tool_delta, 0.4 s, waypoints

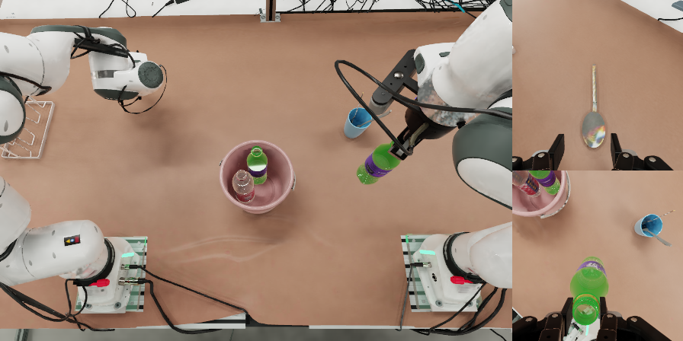R 284 580 249, 3 100 4, 65 -5 76, 32. L -482 949 639, -56 73 40, 58 0 81, 54. Camera 1027, -1 95 32, 100 2 0

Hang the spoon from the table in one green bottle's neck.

R618401486506500499468 L506504521502504498499
